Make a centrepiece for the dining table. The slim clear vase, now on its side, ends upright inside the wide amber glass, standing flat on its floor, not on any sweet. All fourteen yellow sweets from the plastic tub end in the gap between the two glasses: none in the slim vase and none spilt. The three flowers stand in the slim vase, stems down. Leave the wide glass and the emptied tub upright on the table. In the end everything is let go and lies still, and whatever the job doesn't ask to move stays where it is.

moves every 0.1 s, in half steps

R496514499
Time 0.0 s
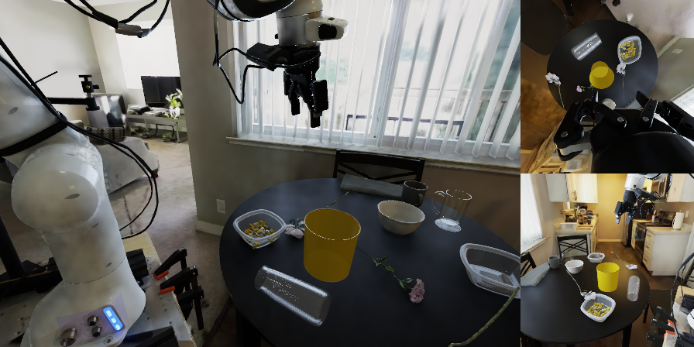C524 R527537398514597520464487592088e407466338

R491528495
R481562490500508502500
R472588487500514504500
R459622481499534508500
R450642474498548512500
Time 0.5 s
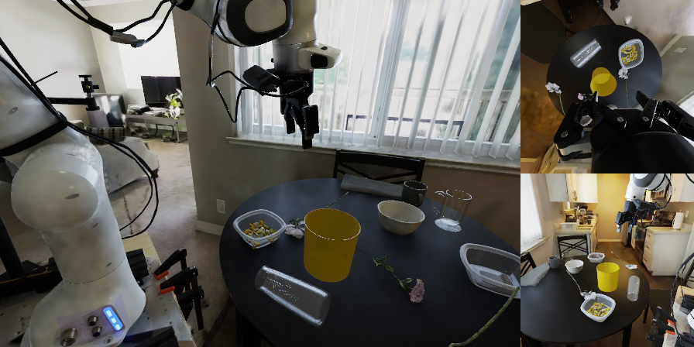C524 R522551397511598517473486595088e407466339

R444656471496562515500
R444662471494568515500
R446664470492570513500
R448666472490572513500
R452666472490572513500
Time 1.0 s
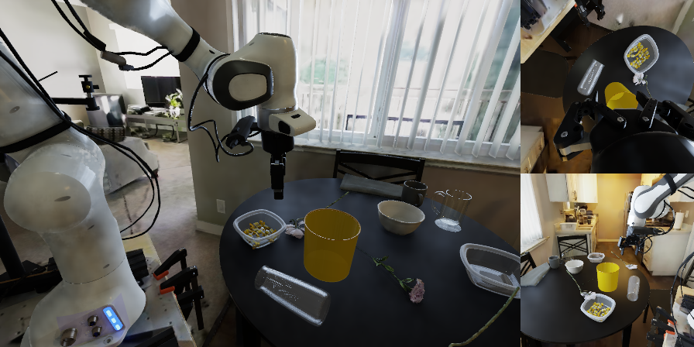C524 R511582392505599509515490598088e410465343

R454668471488574514500
R458668473487570512500
R461670475487568510500
R469658480489550505500
R476644483492536503500
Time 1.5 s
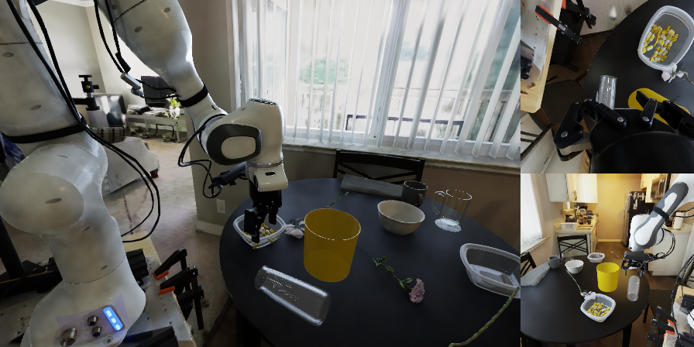C524 R502612388500600501553499585088e426465353

R489612489496520502500
R497584492498512500500
R503548496498506500500
R508524499
R510506501
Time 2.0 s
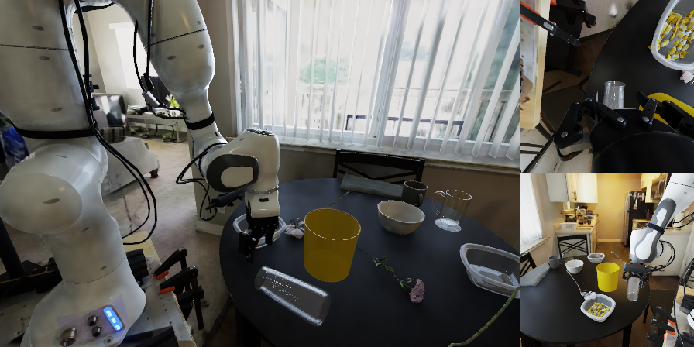C524 R499626386498600499558502582088e439468358

R514498502
R512498501
R510498501
R508500499
R506500501
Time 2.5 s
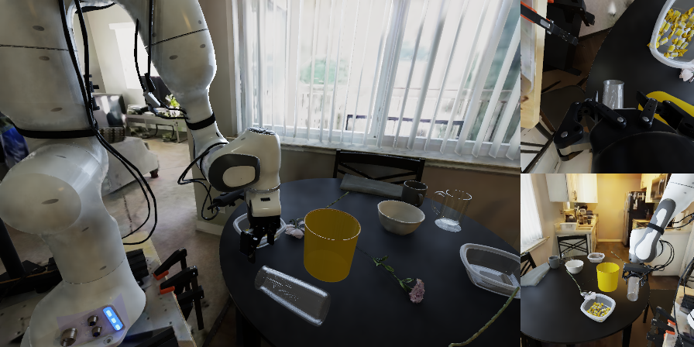C524 R500625387499600499558501581088e440468358

hold
hold
hold
hold
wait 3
R500516498
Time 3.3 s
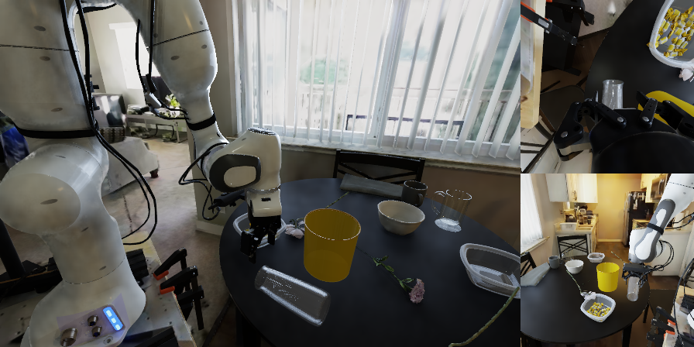C524 R501625387499600499558501581088e441469359

R502534498
R502574498
R502610498500502500500
R503632496
R503640496
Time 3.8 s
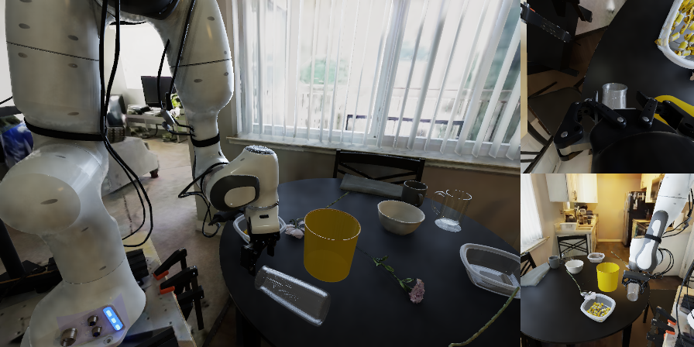C524 R500639387500600500559499581088e453475363

R506618499
R508592501
R510556501
R510528499
R508508497
